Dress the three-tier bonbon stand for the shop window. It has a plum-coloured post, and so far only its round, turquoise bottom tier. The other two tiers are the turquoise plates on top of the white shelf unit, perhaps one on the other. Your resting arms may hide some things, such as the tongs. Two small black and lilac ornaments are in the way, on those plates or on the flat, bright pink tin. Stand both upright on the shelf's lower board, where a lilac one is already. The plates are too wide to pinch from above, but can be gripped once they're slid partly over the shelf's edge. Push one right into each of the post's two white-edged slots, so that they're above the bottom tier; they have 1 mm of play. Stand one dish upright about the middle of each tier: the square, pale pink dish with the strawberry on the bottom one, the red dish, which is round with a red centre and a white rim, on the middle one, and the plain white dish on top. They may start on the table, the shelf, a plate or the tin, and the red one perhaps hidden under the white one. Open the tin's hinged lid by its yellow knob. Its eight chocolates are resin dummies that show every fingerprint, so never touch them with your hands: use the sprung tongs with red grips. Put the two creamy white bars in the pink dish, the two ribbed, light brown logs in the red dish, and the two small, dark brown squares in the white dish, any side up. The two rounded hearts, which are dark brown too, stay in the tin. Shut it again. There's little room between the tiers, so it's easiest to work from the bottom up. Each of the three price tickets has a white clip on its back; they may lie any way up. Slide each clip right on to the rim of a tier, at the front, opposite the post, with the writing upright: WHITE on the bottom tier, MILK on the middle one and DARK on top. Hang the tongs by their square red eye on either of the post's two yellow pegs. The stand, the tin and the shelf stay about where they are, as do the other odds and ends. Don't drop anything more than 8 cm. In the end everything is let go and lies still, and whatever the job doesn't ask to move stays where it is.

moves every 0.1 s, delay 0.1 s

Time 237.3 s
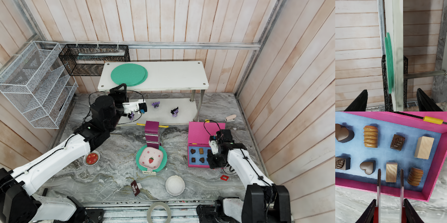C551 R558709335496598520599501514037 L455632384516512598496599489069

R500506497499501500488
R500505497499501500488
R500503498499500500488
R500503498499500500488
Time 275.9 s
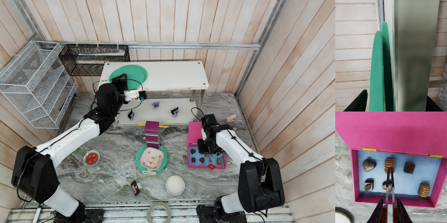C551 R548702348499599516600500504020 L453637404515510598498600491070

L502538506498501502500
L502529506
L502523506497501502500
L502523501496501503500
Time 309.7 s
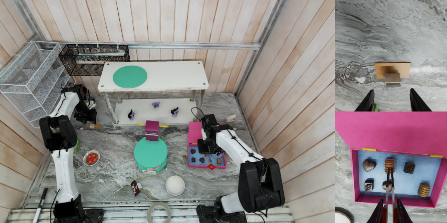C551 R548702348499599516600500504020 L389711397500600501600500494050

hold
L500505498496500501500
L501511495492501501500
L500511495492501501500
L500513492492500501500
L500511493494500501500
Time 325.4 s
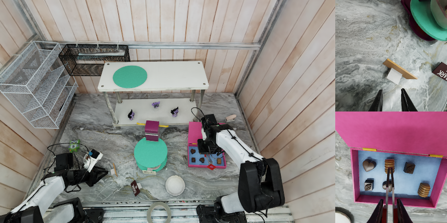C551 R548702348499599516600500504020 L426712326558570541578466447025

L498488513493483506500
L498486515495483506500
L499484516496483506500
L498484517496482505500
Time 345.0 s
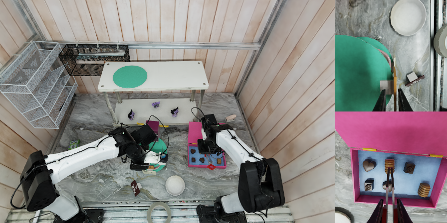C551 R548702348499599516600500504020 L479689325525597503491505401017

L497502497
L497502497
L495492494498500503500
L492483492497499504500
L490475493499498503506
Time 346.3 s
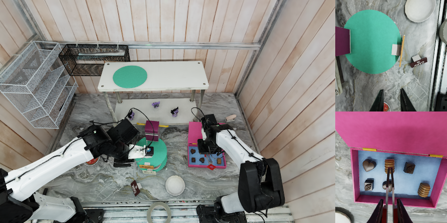C551 R548702348499599516600500504020 L463673326523595521504520402022

L462517511509487503500
L463515514511487502500
L465517516512486501500
L463522515511486502500
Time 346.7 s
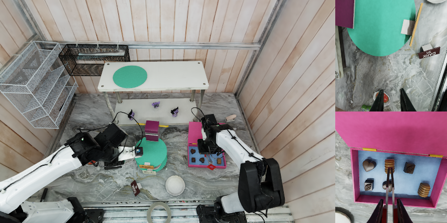C551 R548702348499599516600500504020 L450678329518593532515530406022

L463524515512486502500
L464523516513486502500
L465523516513487503500
L465523517513487503500
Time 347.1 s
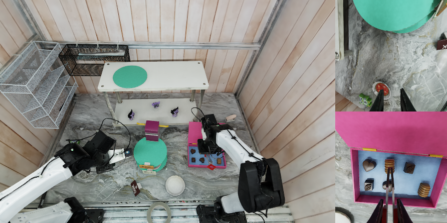C551 R548702348499599516600500504020 L438686331510590543527539412022

L464523518514487503500
L465523518514487503500
L465522518515486503500
L466522519516486503500
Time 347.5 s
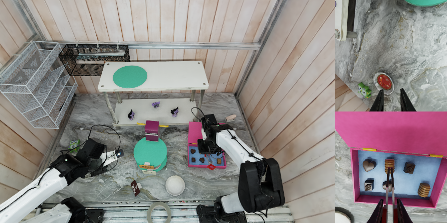C551 R548702348499599516600500504020 L426694334500585553537549422022

L468520519515487503500
L470521515513487503500
L474520513511489503500
L477520509508490502500
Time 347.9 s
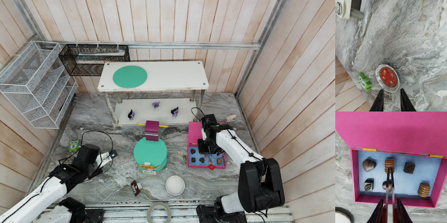C551 R548702348499599516600500504020 L416702336490579561545558432022

L480517508507491502500
L487510507506494501500
L491510504504496501500
L492511500501496501500
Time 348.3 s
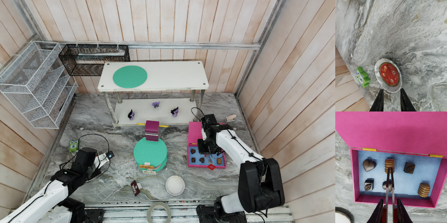C551 R548702348499599516600500504020 L411706337485576563549561438022

L492514497500496502500
L492515496499497502500
L492515496498497502500
L492513496498496502500
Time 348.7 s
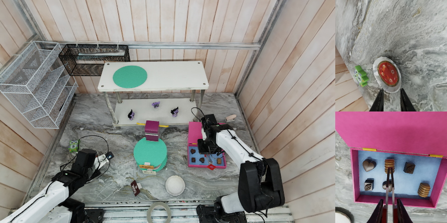C551 R548702348499599516600500504020 L410708337483577562549561438022

L493513496498497501500
L494513495499497501500
L494512496499497501500
L496509497
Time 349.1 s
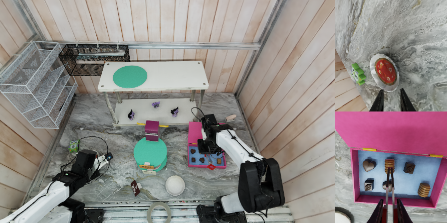C551 R548702348499599516600500504020 L409710336482578560549560437022

L497507499
L497507499
L497507499
L497506499
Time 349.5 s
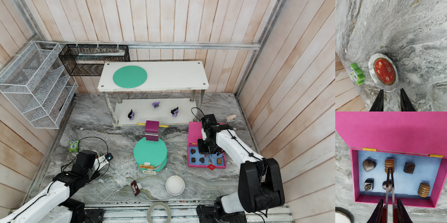C551 R548702348499599516600500504020 L408711336482578560549560437022

L497505498
L498502499
hold
hold
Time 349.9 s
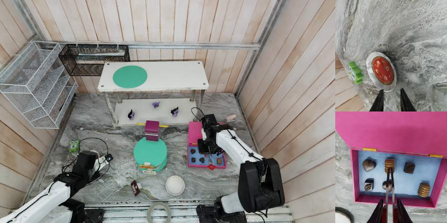C551 R548702348499599516600500504020 L408712335480578560550561438022

hold
L500503504501500499500
L500505507502501499500
L499508507501501500500
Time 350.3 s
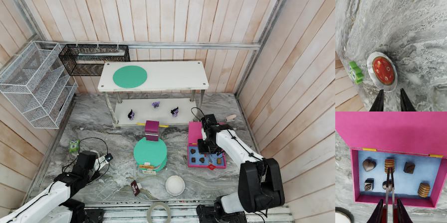C551 R548702348499599516600500504020 L407713336479577560551561439022

L499509505499501500500
L502505505
L503502504
L503500503501503499500
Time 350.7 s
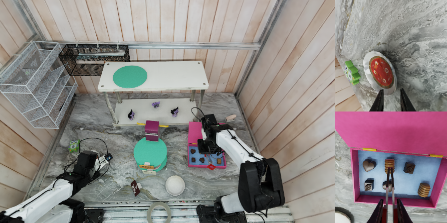C551 R548702348499599516600500504020 L406715337478578559552561440022

L503500502500503499500
L503502505501504499500
L504502508501504499500
L503503510502503499500
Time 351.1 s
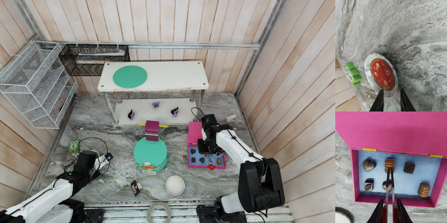C551 R548702348499599516600500504020 L406715338480577560551561439022

L503502507
L501503505
L500505503500501500500
L499508502
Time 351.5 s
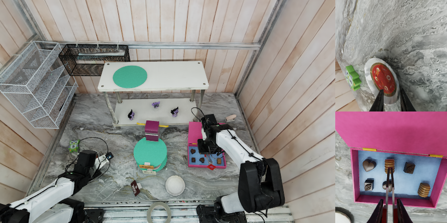C551 R548702348499599516600500504020 L406717339480576561551562440022

L499508502498501500500
L499504502
L501501502
L502500501
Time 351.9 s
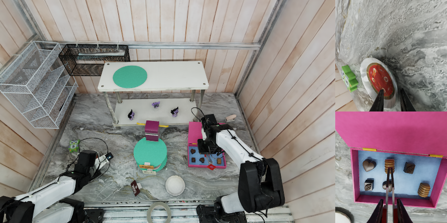C551 R548702348499599516600500504020 L406718340479577560551561439022

hold
L502501500499501500477
L501501500499501500477
L501500500499501500492
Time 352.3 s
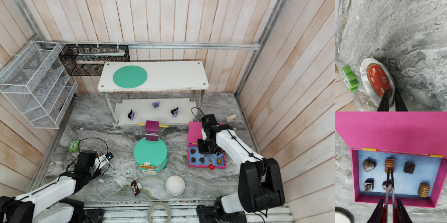C551 R548702348499599516600500504020 L406718340480577561551561439005

hold
hold
hold
hold
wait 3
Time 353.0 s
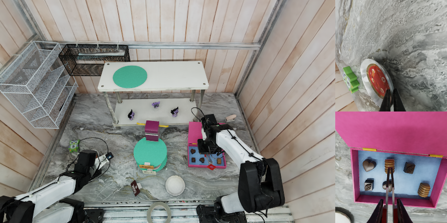C551 R548702348499599516600500504020 L406718340480577561550561439004

hold
hold
hold
L500502499
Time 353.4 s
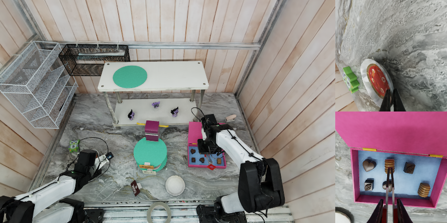C551 R548702348499599516600500504020 L406718340480577560550561439004

L500502499
L500502499
hold
L500502499
L500502499
L500502499
L500502498
L500502498
L501502498
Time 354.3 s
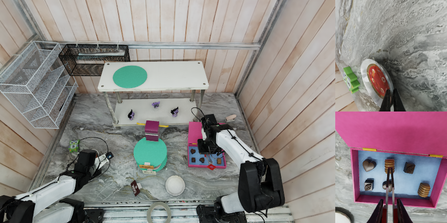C551 R548702348499599516600500504020 L406718340480577561550561439004

L501502498
L500502498
L500502498
L500502498
L500502498
L500502498
L500501498
L500501498
R503491500502500500500 L498497494497499501496
R507482499505499500500 L497492490495498501496
R512468500509498500500 L495484487494495504496
R515457501513498500500 L494479485494491507496
R513461502512498500500 L492479489496490508497
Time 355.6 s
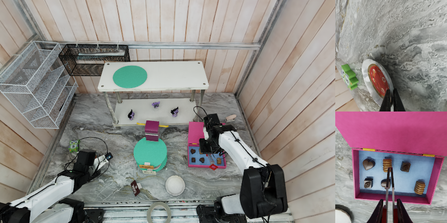C551 R551696347499597523600500504020 L406716336479581554550556434004

R513458505514499500500 L497466493499488512497
R514455506515500500500 L502452497503486515497
R513459506514501500500 L512444504507488514497
R510464507513500500500 L514445508510488511497
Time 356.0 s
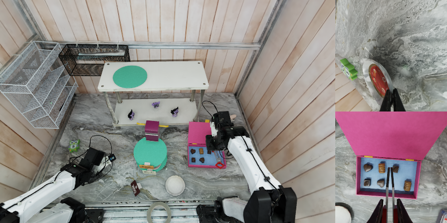C551 R556683349500593538600500502020 L412708333471583547547555431004

R507473505510500500500 L513451507510489509497
R504483504506499500500 L505462507510490507497
R501488504504499500500 L510462508511491505497
R499490504503499501500 L516460509512493504497
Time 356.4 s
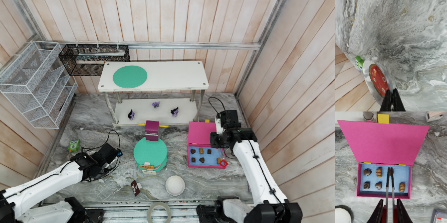C551 R558679349500590543600499501020 L417700332464582545547557433004

R499491504503499501500 L527455512512496503497
R499492504503499501500 L519461514513495502497
R499492504503499501500 L518462512512495502497
R499493504503499500500 L521462510512495503497
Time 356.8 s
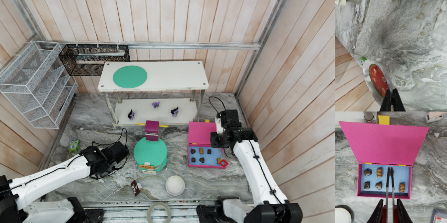C551 R558678350500590544600500501020 L426693332463581546547559434004

R499494503 L530457511512497503497
R499497502 L522464512512497502497
R500498501 L520465511512496501497
L522464509511496502497
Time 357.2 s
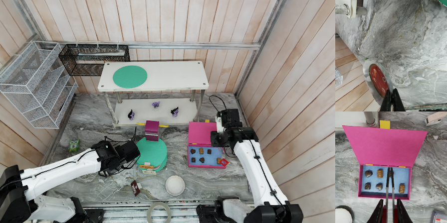C551 R558677350500589545600500501020 L435686332462580546547560435004

L532460511512497502497
L537461512513497501497
L536464511513497501497
L533466510512497501497
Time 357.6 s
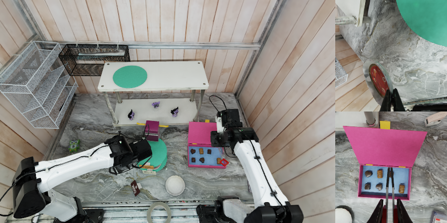C551 R558677350500589545600500502020 L448679333461580547548561436004

L534470512513497501497
L536474513513498500497
L538477514513498500497
L540483515513499499497
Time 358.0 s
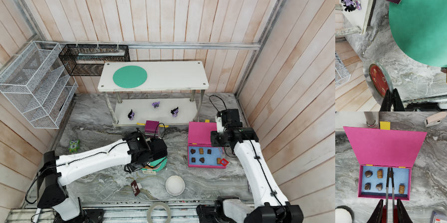C551 R558677350500589546600500502020 L461675333461579548550562439004

L541487516513499499497
L529488515512500499497
L525491514512499499497
L523493514512499499497
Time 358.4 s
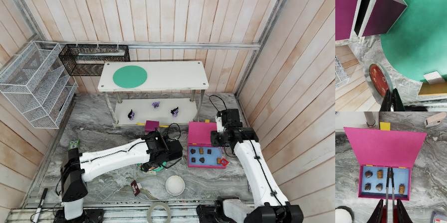C551 R558676350499589546600500502020 L472677335461578548551562441004

L527496514513498499497
L528501514513498499497
L519497512512499499497
L516495512512499499497
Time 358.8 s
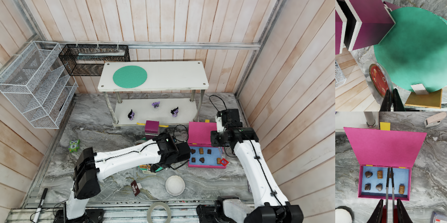C551 R558676350499589546600500502020 L479682336459577548553563443004

L515493512513499499497
L517494512513499498497
L513495512512500500497
L511494511511501500497
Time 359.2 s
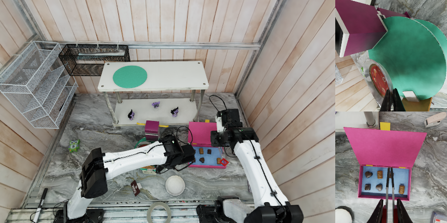C551 R558676350499589546600500502020 L482684336458577548555564446004

L511491512511501499497
L511491512511501499497
L512493511511502500497
L512494511511502500497
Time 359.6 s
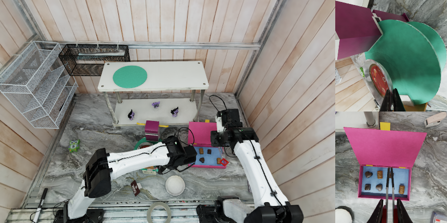C551 R558676350499589546600500502020 L483686336458577548556564447004

L511493511511502500497
L510490511511502500497
L508487512511502499497
L507486511511502499497
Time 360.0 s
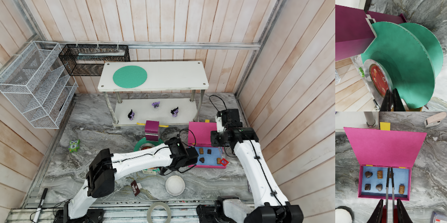C551 R558676350499589546600500502020 L485688336457577548556564447004

L506486511511503500497
L506486511511503500497
L505487511510503500497
L504490509508502500497
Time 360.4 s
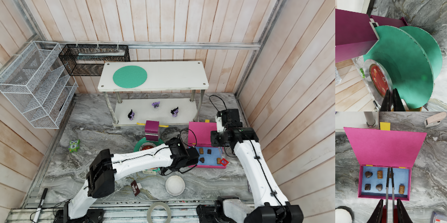C551 R558676350499589546600500502020 L486686337459575552555566449004

L502493508506501500497
L501496505504500500497
L501498503
hold
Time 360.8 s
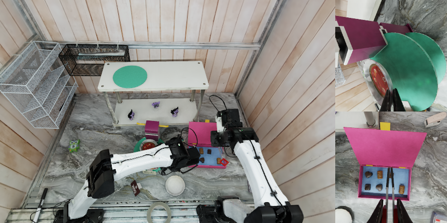C551 R558676350499589546600500502020 L486684339459572556555569452004

hold
L499502499
L499502499
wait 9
L501506498501500502497
L502510497502500504497
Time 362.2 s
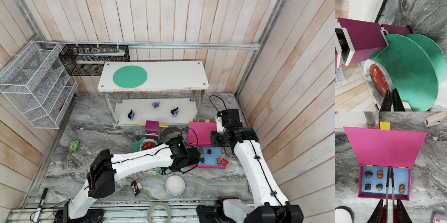C551 R558677350500589546600500502020 L486684339459571557555569453003

L503509497502500504497
L503509498502500504497
L502505500503500503497
L501503501503500502497
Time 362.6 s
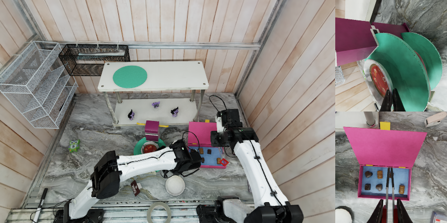C551 R558677350500589546600500502020 L487689337456570556553571453003

L501500501503501502497
L500501501502501502497
L499503501502501502497
L499504501
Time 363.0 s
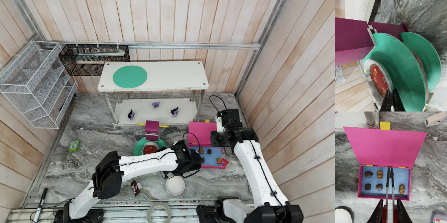C551 R558677350500589546600500502020 L488690337456569557552571454003

L500503502
L501502501
L501502501501501500514
L501502501501501500512
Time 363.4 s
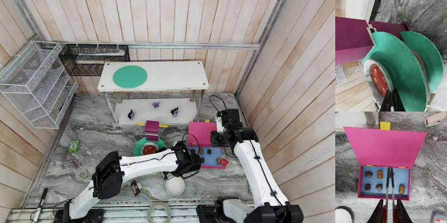C551 R558677350500589546600500502020 L487690337455568558551573454005

L501501501501500500509
L502499501
L502499501
L502499501
L501499501
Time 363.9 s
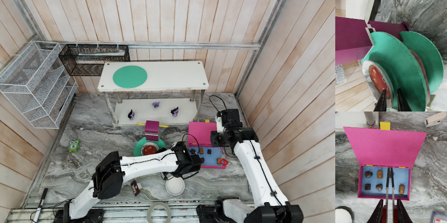C551 R558677350500589546600500502020 L487691337455568558551573454015

hold
hold
hold
hold
hold
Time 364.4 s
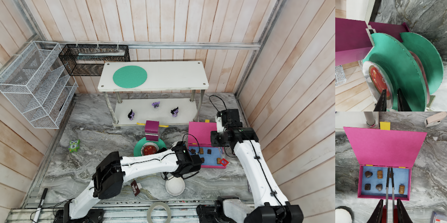C551 R558677350500589546600500502020 L487691338455568558551573455015

hold
R496509500497501501519 L506494498503504497500
R493519501494502501519 L513488496507508494500
R488532501490502501511 L516482492509512494500
R484541502488502501500 L516476489509514493500
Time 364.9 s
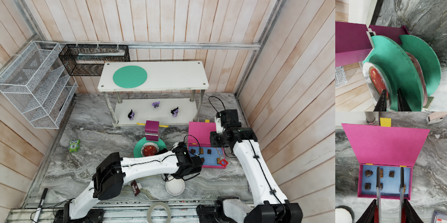C551 R556681350499591541600501502038 L490691337459565563549575455015

R485538502489502501500 L514473491508513492500
R486537501489501500500 L509463500508515496500
R486536500489501500500 L505455508508517500500
R488534499489500500500 L502457511507517502500
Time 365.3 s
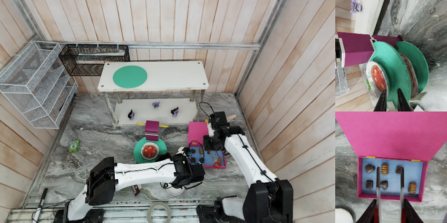C551 R551694349498596528600501503038 L494684334471562572545576453015

R491529497490500499500 L497453513508517503500
R494522497492500499500 L494450515509517504500
R494519496493500499500 L492448516509517504500
R496514496494500499500 L489446518510517503500
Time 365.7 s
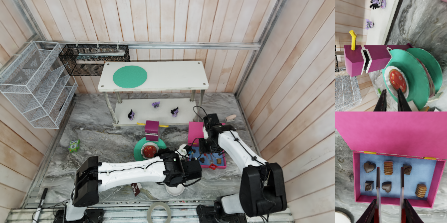C551 R549701349498598519600501504038 L494673337481557580534580451015

R498510496496501499500 L485447521510515503500
R499505497 L484448522510514503500
R499504498 L484449523510514502540
R499504497 L483452522510514502540
